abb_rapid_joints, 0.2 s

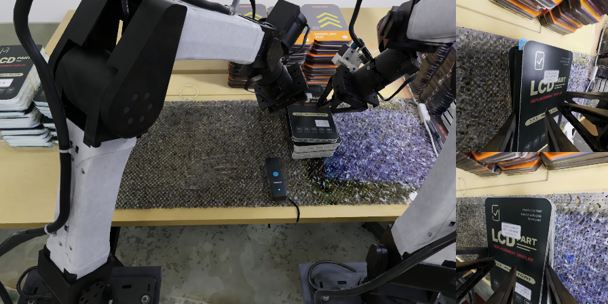R joints -11 110 75 -49 -30 -10, 379 -218 74, 20 47 -86, 6 -88 -47, 36. L joints -40 122 92 -29 14 -51, 376 -138 81, 24 -50 -83, 5 -85 53, 35. Camera -103 16 547, 60 -2 -80, -2 -100 0
T_ROB_R: MoveAbsJ [-11.5,109.7,75.2,-49.0,-29.8,-9.9], vmax, fine, tool0;
T_ROB_R: g_MoveTo 35.7;
T_ROB_L: MoveAbsJ [-40.3,122.1,91.6,-28.7,13.5,-50.9], vmax, fine, tool0;
T_ROB_L: g_MoveTo 34.7;

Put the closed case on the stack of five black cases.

T_ROB_R: MoveAbsJ [-11.9,110.9,74.3,-49.1,-29.9,-10.6], vmax, fine, tool0;
T_ROB_R: g_MoveTo 35.1;
T_ROB_L: MoveAbsJ [-40.6,122.7,91.1,-30.7,13.4,-51.2], vmax, fine, tool0;
T_ROB_L: g_MoveTo 34.3;
